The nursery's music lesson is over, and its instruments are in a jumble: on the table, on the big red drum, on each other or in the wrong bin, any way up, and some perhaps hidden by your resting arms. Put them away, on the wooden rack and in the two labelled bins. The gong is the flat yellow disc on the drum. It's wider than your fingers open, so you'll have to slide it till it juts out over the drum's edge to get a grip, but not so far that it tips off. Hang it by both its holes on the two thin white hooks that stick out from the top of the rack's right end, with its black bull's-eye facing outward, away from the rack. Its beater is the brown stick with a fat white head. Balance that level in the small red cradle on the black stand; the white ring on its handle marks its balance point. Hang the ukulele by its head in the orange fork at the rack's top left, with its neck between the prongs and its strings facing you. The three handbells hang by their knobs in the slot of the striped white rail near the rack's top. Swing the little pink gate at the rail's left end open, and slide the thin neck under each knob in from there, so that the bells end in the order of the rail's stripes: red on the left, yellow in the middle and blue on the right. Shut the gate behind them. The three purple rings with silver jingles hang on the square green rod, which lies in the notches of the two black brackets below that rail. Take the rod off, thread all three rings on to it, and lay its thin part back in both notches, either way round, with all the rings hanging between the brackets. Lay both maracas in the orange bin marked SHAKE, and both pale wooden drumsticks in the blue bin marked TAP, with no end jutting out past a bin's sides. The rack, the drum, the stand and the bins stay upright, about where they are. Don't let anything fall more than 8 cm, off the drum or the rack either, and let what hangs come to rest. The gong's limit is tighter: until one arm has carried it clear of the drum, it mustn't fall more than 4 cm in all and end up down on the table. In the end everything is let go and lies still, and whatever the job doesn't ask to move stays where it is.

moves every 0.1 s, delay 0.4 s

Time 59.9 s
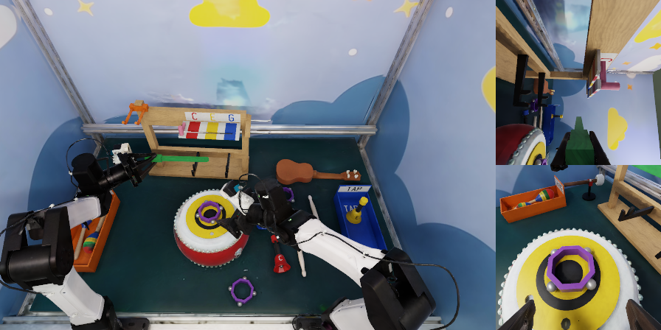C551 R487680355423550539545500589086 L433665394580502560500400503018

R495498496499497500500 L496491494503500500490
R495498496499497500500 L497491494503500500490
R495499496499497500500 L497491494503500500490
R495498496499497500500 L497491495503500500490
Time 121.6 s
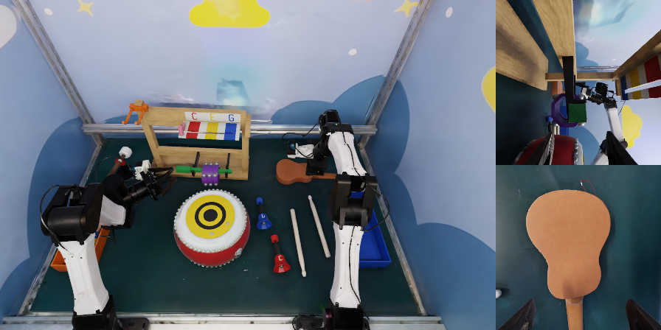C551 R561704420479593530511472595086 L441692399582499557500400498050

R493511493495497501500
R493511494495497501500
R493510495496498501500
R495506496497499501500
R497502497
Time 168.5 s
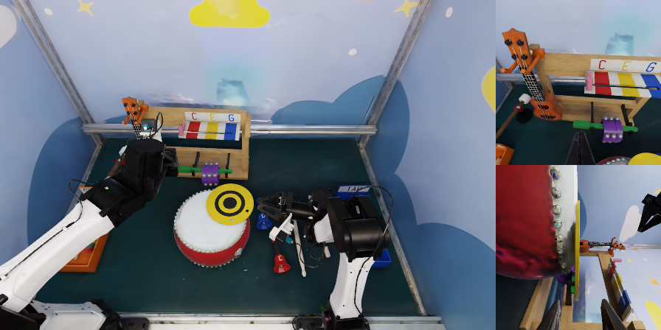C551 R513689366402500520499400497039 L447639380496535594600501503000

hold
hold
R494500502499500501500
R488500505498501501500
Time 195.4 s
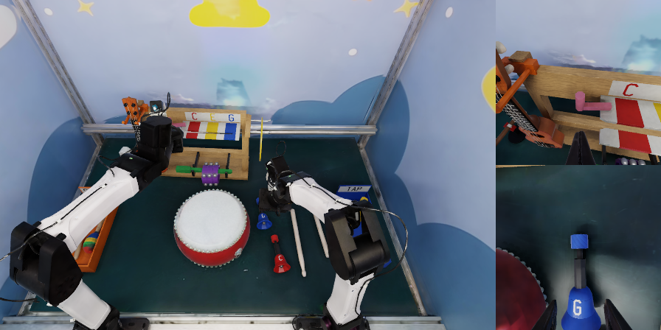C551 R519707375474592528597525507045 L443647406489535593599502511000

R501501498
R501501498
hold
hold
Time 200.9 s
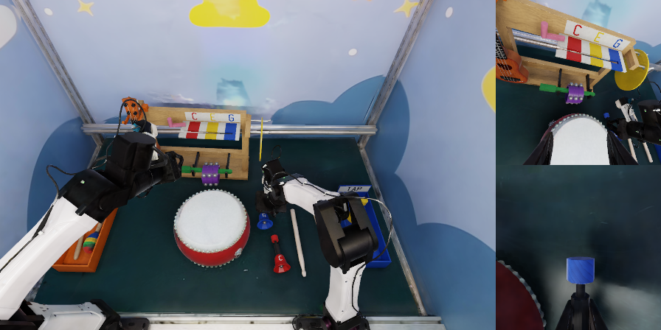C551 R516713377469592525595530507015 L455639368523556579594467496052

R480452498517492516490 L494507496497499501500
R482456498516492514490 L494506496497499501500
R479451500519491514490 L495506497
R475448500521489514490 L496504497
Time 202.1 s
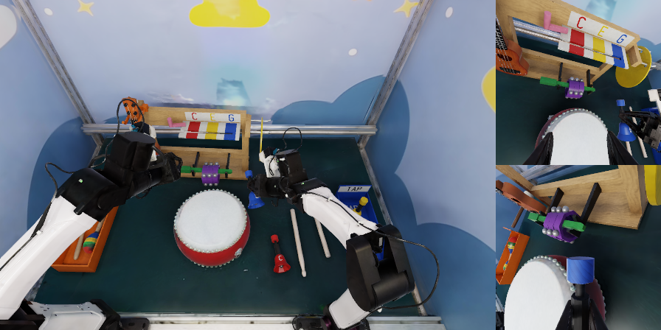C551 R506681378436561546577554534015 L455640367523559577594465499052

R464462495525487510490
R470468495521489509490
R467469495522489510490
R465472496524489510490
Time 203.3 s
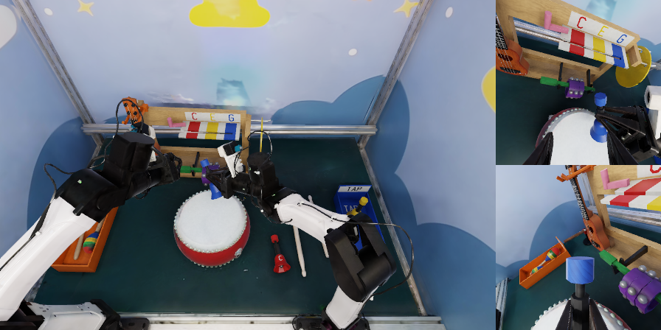C551 R473664376412522542548535581015 L454640367523559577594465499052

R485472495515496509490
R489472496514497509490
R491474496512497508490
R491476495510498507490
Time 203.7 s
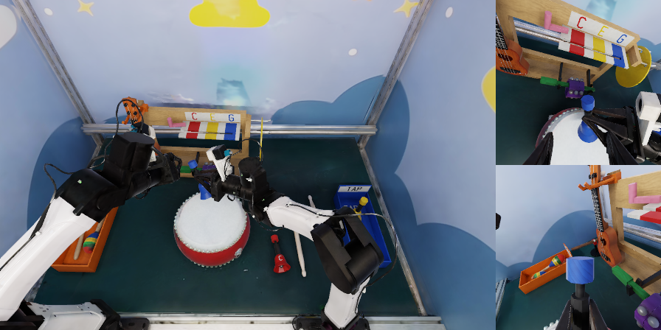C551 R465663374409513539541527587015 L454640367523559577594465499052

R490480495509498506490
R490482495508497506490
R492482497508498506490
R496480498507499505490
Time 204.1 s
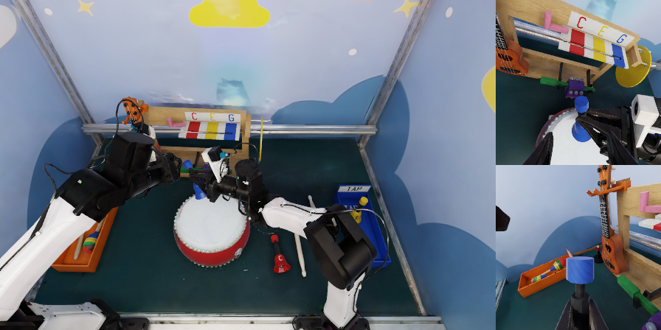C551 R462662374408508538538523590015 L454640367523559577594465499052

R498478498507499505490
R498477497507499506490
R498478497507499505490
R498479497507499505490
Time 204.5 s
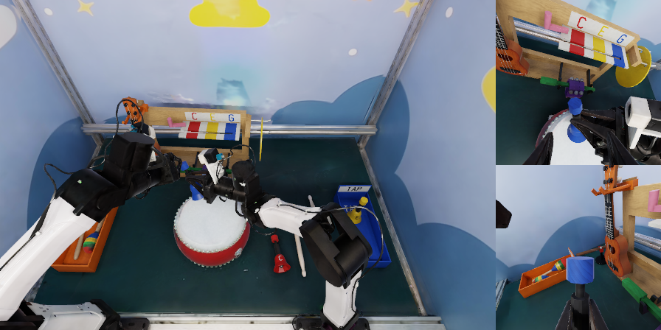C551 R460663373407507536537522590015 L454640367523559577594465499052

R499480497506499505490
R500483498505499504490
R500488498503500503490
R500492498
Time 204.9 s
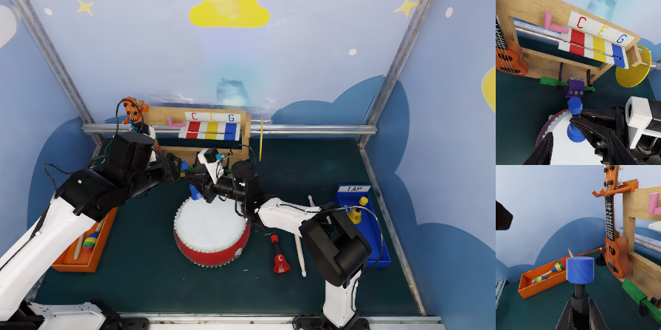C551 R459662373407506536536521591015 L454640367523559577594465499052

R501495498
R501497499
R502498499
R502498499
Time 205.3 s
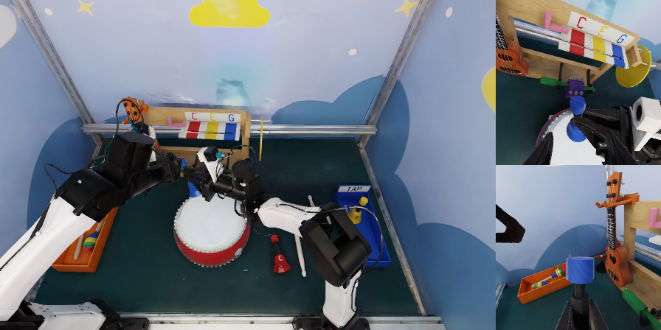C551 R459659373407501536535518592015 L454640367523559577594465499052

R502498499
R501498499
R501500500
R501503500
R500504500
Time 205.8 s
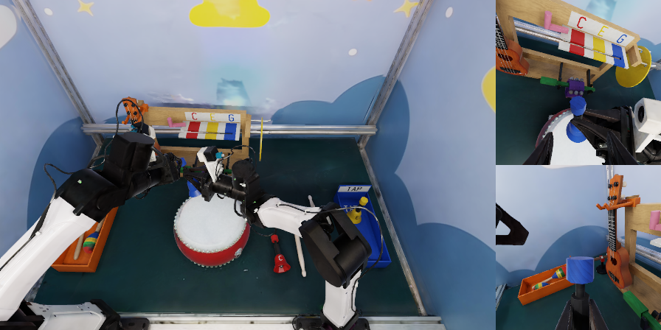C551 R459658373407500536535517592015 L454640367523559577594465499052

R500504501
R500504500
R500504500 L503503508501500500500
R500504500 L506507516502501500500
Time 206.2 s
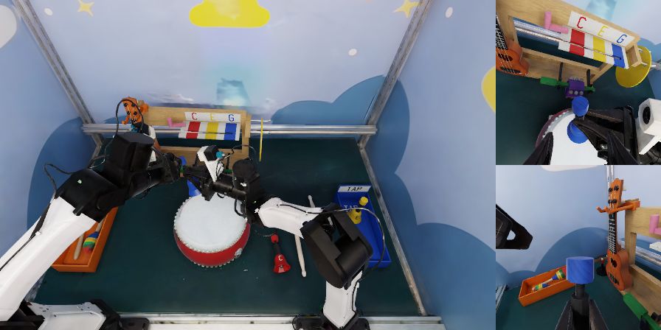C551 R459657372407500536535517592015 L454640367523559577594465499052

R500504500 L508512521
R500504500 L509514521
R500504500 L509511517501502501500
R500503500 L508507514
R500503500 L506505512
R500503500 L505506510
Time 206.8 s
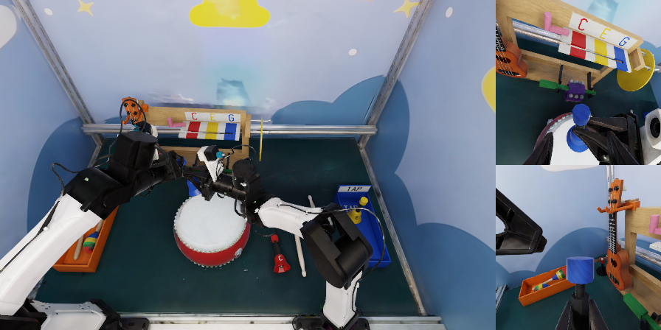C551 R459657372407500536535517592015 L455642370522559578594465499052

R500503500 L504505507
R500503500 L505506507500502502500
R500503500 L504507507
R500503500 L504509508499502502500
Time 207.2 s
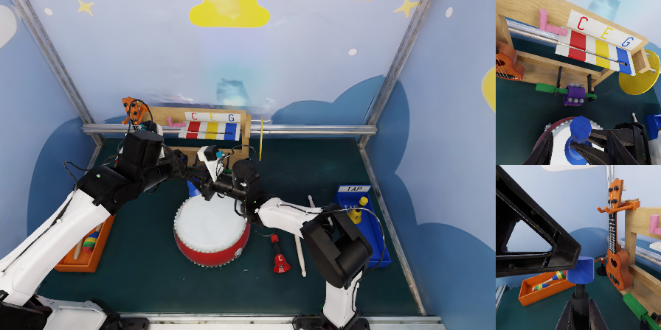C551 R459657372407500536535517592015 L456645374522558578594465499052

R500502500 L503507506
L503505504
L503503503
L503503502
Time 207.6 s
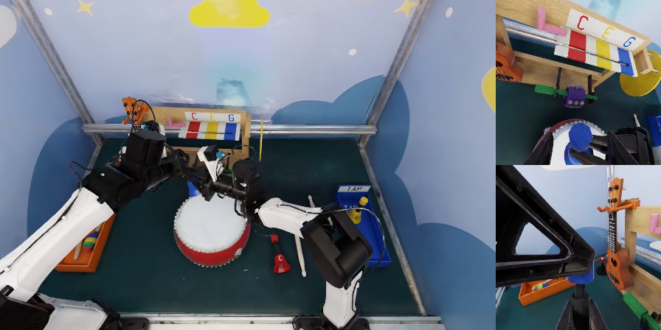C551 R459657372407500536535517592015 L457647376522558578594465499052

L503503502
L503503502
L502503501
L501502501
hold
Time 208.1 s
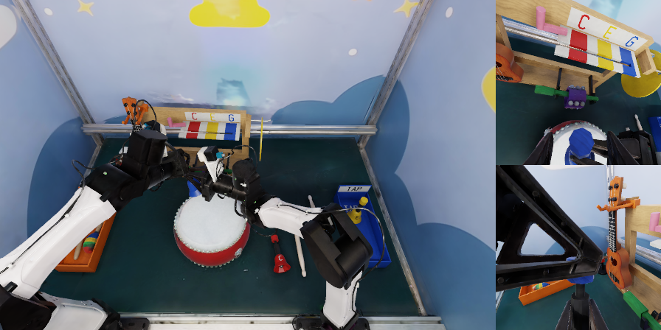C551 R459658372407500536535517592015 L457648377522559578594466499052

hold
hold
hold
L500500500499500500460
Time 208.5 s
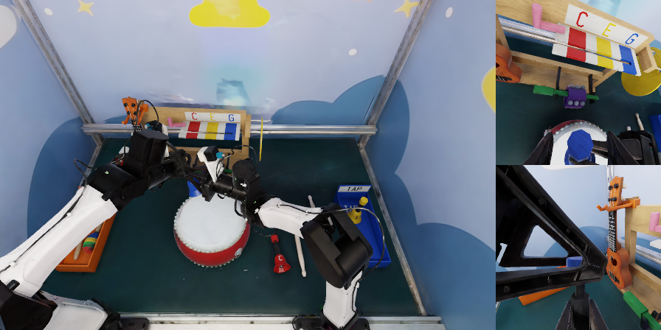C551 R459658372407500536535517592015 L458648378523559577594467498052

L500500500499500500460
L500500499500499500467
L500499499500499500478
L499499499500499500479
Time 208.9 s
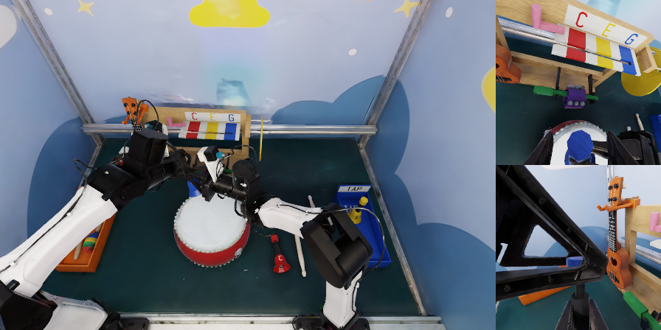C551 R459658372407500536535517592015 L458648378523559577594467498043

L500499499500499500478
hold
hold
hold
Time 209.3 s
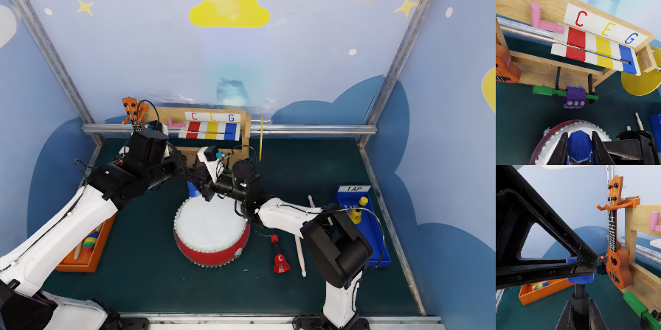C551 R459658372407501536535518592015 L458649378523559577594466498023

L498499500
L498499500
L498499500
hold
L498499500
L498499500
L498499500
L498499500
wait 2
R500501500500500500522
R500502500500500500522
R500502500500500500518
R500502500 L504497500
R500503500 L506497500501503498490
R500503500 L506497500501503498490
R510503497 L505497500501503498490
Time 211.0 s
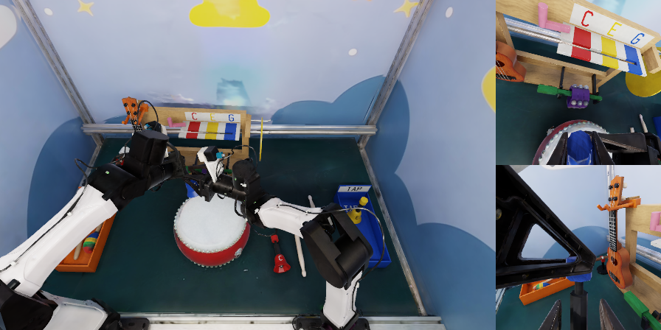C551 R459658372406500535535518592036 L456649378520560577595468500023

R521503493 L505497501501502498490
R531504489499500499500 L499494513506502502490
R537496488500499499500 L493491525511502506490
R537492490499501498500 L484491536514501511490
R535496490497501495500 L477496543514499515490
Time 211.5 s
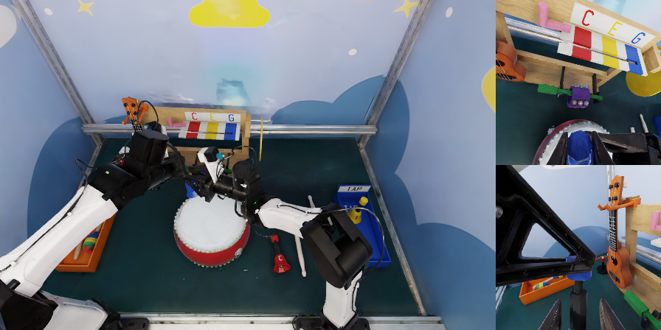C551 R460659372406501535535518592036 L456649377520560577595468500023

R530504491495502493500 L476500541513499515490
R534510493492504490500 L477502538512498516490
R540513494490506488500 L477502535511498516490
R546514494489508486500 L476502536511497516490
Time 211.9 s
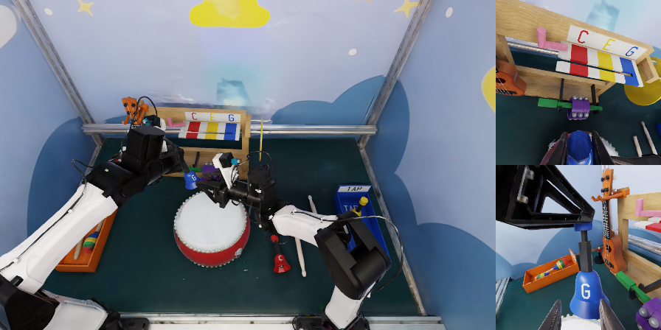C551 R471660369407504537537520591036 L454646384520553582596472496023

R534512494491506489500 L481504527508497513490
R534513494491507490500 L483506525507497511490
R538517496490508489500 L486508525507498511490
R546516496490511488500 L485509529507498511490
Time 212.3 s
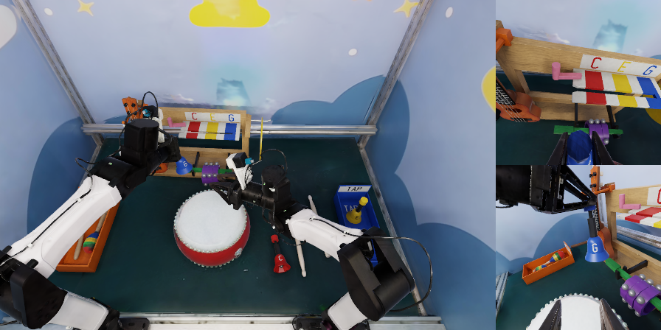C551 R482660367410512542544522587036 L448645395513545588599484494023

R536510497493509491500 L486511523505498509490
R535510495493509491500 L491512517503499507490
R539514495492510491500 L495512512502499505490
R547515494491513490500 L497513511501500504490
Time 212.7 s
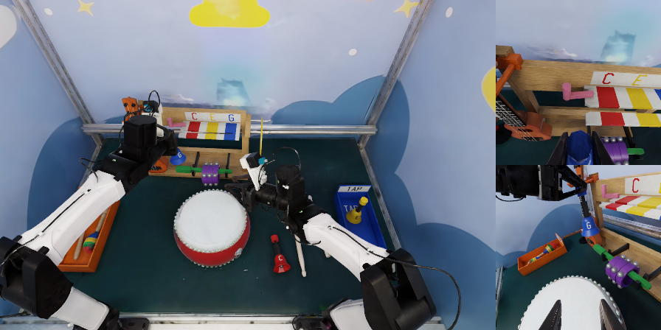C551 R493660366415522548552524582036 L445645402508539592600494494023

R537511495493510492500 L497515509500499503490
R535510493493510492500 L496514506499499503490
R538512494492511491500 L495512504
R544511493492513491500 L495510503
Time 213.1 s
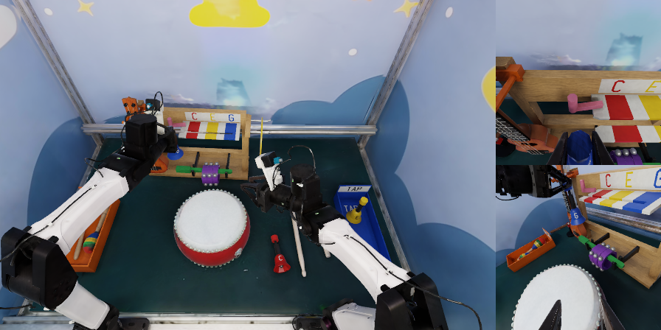C551 R504660365422529555562523575036 L444646407506536593600499494023

R549507492493515491500 L495511503
R548506490493515490500 L495511503
R544506490493514491500 L495511503
R544505490493515491500 L496507502
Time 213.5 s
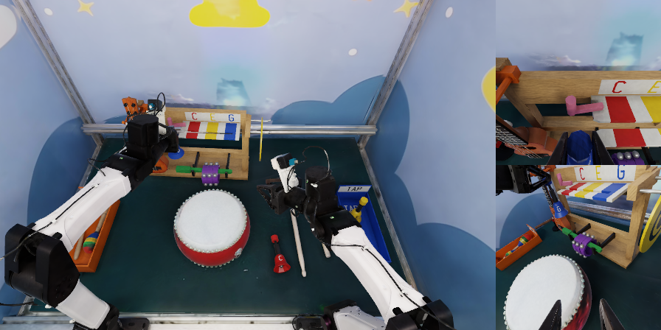C551 R516660364431536563571523566036 L444647408506535593600500493023

R546502490494515491500 L498503501
R542498490495514492500
R543496489495515491500
R543497488494515491500
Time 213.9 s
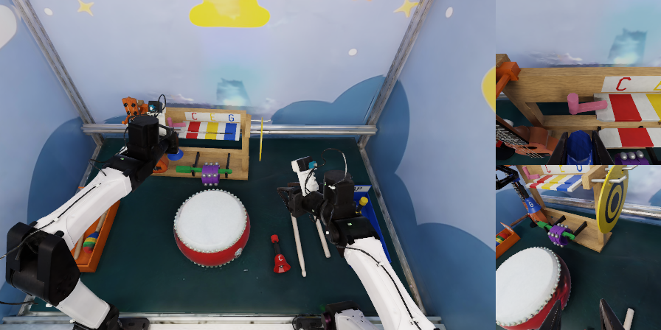C551 R530662362445544571583520552036 L443650409505536593600502494023

R539498488494514492500
R541499486494515492500
R542499485494516492500
R538498486494514492500
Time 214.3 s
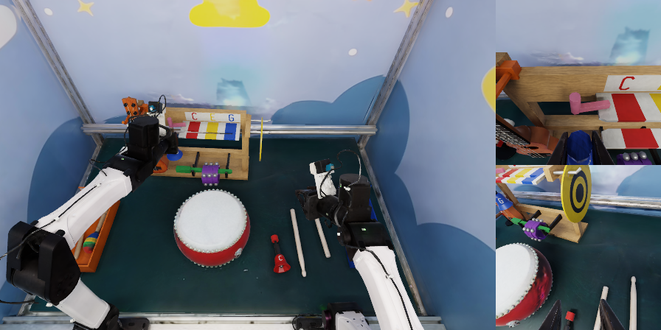C551 R543662360460551576591516538036 L443650409505536593600502494023

R539496485494515492500
R537496485494514492500
R535496485494513493500
R531496486495512494500
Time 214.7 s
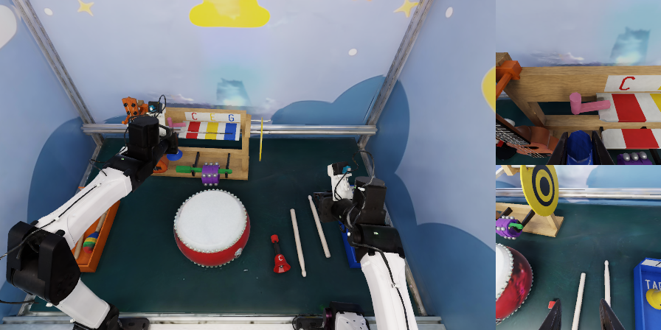C551 R556662357476556579597511521036 L442650409504536593600502494023

R525495487496510495500
R521495489496508496500
R518494490497507496500
R515494491498505496500
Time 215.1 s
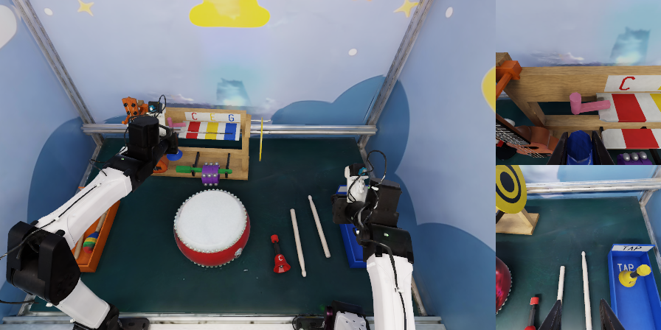C551 R566662355490561579600506507036 L442650409504536593600502494023

R510496493498504497500
R509495494498503498500
R509493494499503498500
R511492495499504498500
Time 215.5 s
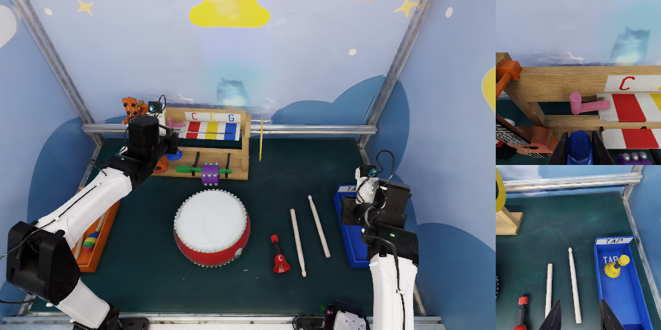C551 R573661352501563577600503497036 L442650409504536593600502494023

R511492495499504498500
R508494495499503498500
R506495496
R503496496
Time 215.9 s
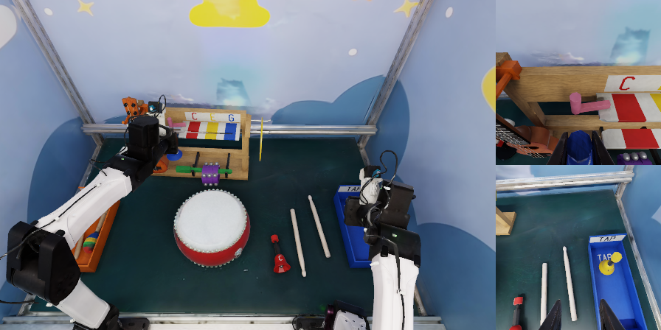C551 R576661352504564577600502494036 L442650409504536593600502494023

R502496496
R502496496
R502496496
R502496497
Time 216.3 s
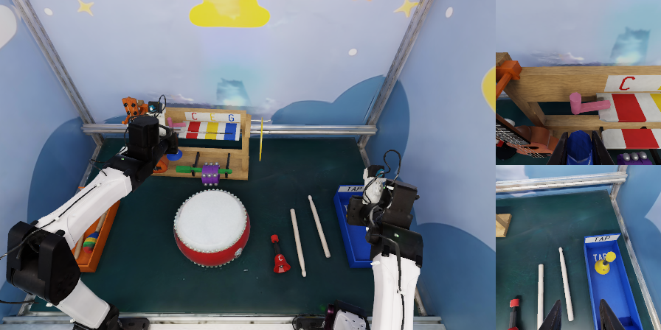C551 R578660351507564577600501491036 L442650409504536593600502494023

R501497498
hold
hold
hold
hold
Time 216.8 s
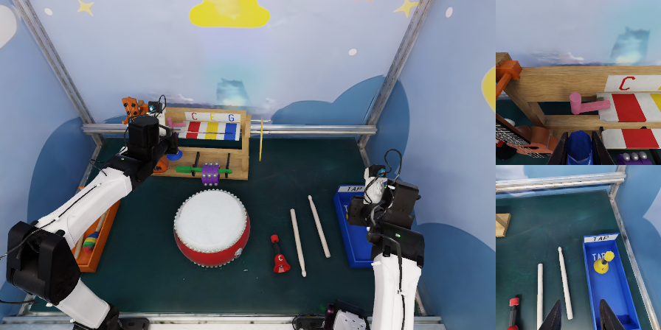C551 R578659351507564576600500491036 L442650409504536593600502494023

hold
L502501504
L504501509
L505501514499500499490
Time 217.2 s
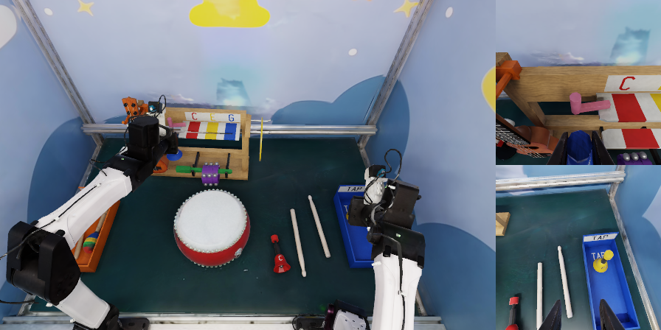C551 R578659350508565576600500490036 L442650409504536593600502494023

L506497517
L508490515
L511487511502500498490
L508488507
L507490506
L507491505
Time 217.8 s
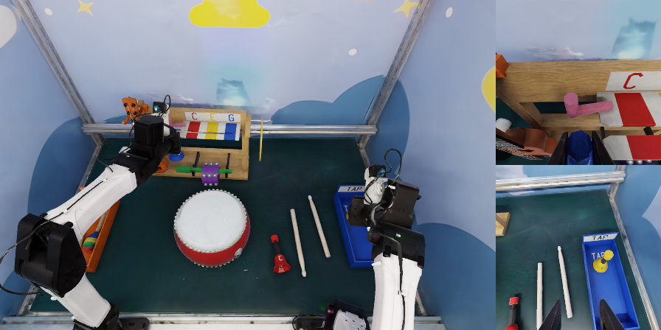C551 R578659350508565576600500490036 L444654413504539592600503494023

L509491504
L510491503
L510491502
L510491502
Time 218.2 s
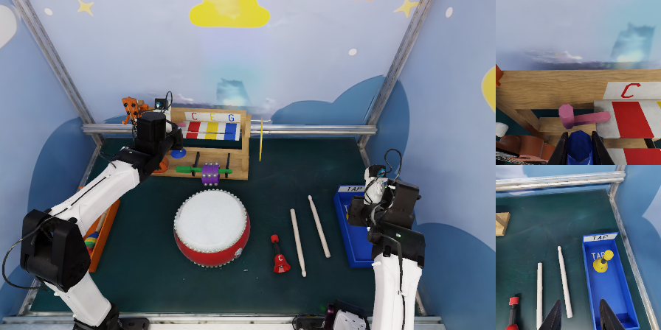C551 R578659350508565576600500490036 L445653415504538592600502495023

L507491502
L506491502
L505492502
L505492502
